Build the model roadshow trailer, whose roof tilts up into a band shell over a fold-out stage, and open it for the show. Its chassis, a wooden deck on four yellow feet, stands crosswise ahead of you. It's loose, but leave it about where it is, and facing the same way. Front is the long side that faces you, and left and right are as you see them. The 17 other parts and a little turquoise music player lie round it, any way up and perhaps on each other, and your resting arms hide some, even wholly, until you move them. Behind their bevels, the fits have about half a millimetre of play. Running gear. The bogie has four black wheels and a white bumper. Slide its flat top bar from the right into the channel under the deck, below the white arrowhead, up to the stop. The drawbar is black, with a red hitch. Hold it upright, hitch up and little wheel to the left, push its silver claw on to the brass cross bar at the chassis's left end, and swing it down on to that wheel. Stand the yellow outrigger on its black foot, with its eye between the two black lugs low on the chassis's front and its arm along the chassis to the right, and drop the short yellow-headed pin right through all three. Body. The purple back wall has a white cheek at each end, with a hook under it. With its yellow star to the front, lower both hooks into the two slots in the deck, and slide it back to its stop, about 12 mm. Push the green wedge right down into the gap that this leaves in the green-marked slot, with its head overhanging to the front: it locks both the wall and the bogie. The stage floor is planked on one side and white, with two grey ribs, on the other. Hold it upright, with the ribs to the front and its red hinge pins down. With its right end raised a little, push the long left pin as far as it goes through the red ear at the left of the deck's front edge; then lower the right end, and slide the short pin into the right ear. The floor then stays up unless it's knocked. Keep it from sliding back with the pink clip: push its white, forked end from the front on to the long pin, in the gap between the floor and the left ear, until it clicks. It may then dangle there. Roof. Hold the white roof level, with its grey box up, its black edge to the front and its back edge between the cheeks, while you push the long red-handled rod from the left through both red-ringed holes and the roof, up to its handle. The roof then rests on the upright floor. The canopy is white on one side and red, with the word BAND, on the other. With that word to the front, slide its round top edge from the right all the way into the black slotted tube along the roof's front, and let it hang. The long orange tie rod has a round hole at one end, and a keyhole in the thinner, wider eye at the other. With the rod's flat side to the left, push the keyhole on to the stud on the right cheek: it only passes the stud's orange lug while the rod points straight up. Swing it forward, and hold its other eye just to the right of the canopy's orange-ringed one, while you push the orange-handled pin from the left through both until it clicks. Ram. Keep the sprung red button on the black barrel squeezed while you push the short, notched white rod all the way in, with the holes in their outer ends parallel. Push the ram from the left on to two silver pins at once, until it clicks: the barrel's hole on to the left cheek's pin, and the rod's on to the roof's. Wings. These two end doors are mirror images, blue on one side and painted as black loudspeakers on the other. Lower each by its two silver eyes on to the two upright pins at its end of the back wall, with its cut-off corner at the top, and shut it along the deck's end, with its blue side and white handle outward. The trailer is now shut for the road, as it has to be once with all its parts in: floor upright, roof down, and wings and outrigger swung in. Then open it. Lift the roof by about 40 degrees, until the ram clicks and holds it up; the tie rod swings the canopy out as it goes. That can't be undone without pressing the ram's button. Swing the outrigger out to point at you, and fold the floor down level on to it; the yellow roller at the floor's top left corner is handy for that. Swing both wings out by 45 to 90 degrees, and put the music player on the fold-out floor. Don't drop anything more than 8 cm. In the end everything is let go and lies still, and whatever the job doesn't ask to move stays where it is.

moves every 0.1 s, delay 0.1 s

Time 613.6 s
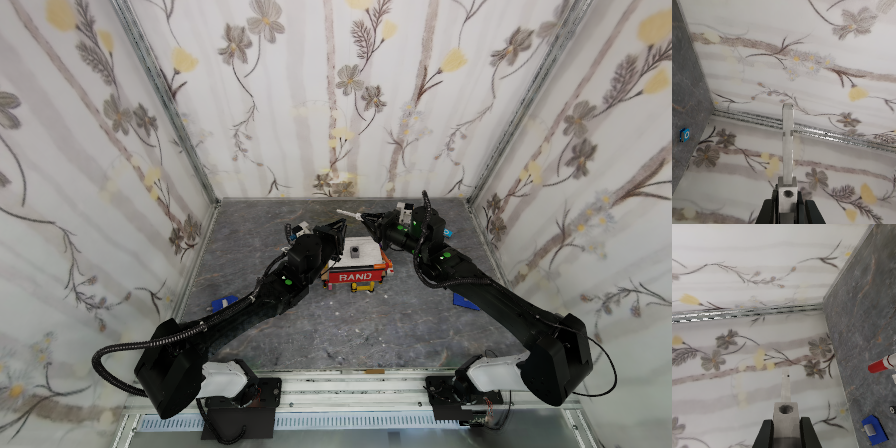C551 R518644372429521567514598484015 L506646368551507586488402515019

R511516447483486478490 L479520494511527524506
R512516435480481473490 L481522490514534528500
R514522427477478469490 L489524484515540531500
R517532423474477466490 L492527480516543532500
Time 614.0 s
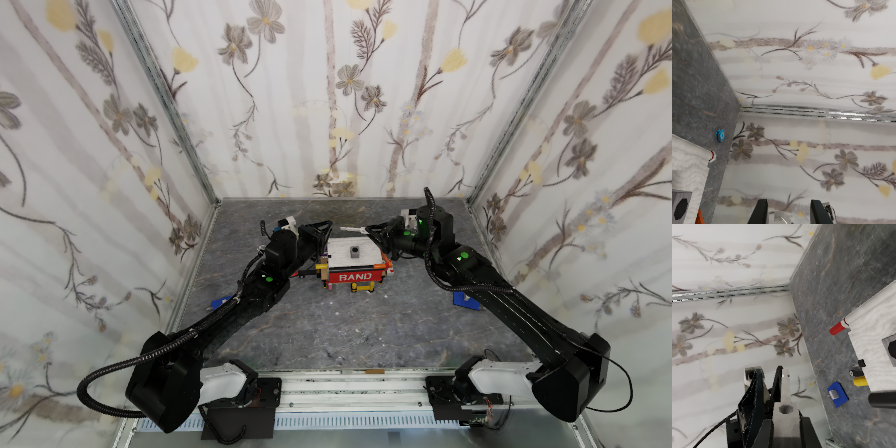C551 R521644357427544553536590474015 L494652370565514575514401507024

R519539424473479466490 L491530477516545532500
R521540427474480467490 L490530477516546532500
R517533448480486476490 L488528479516546531506
R514526469486491483490 L486528479515546530506
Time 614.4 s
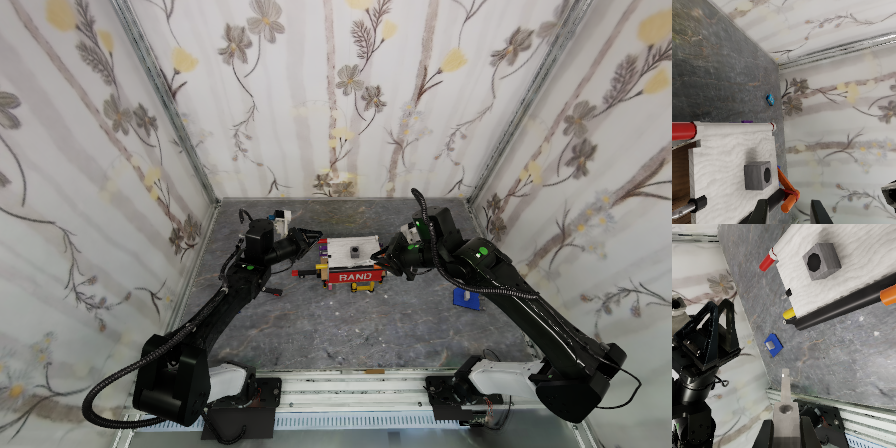C551 R525650337435571528563571468015 L488661367580531551544412485027

R511518485491496490490 L483531477514546529505
R506510493495497494490 L480535475513545529500
R503505497497497496490 L477538472512544529500
R501504498498498497490 L473538472511544529500
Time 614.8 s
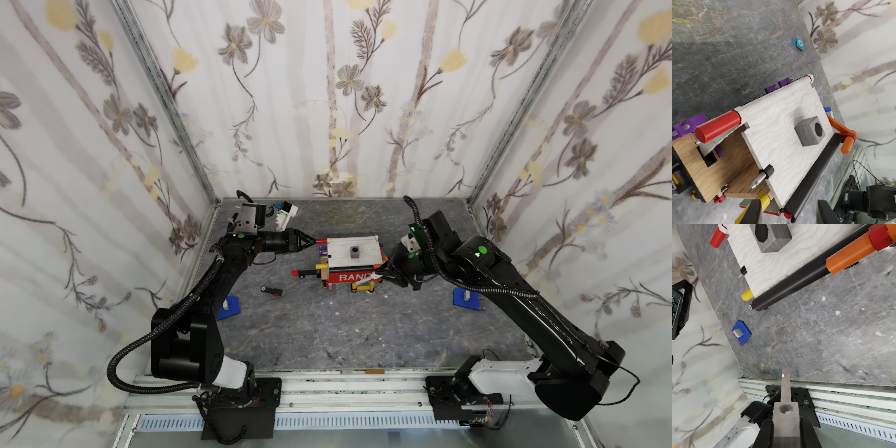C551 R527654333440576523568564465015 L482669365582552525558432454031

R501503499498498497490 L470537472511544529500
R501502499498498498490 L467538473511543530500
R501502499498498498490 L466539473510542531506
R500502499498498498490 L466537476510541531506
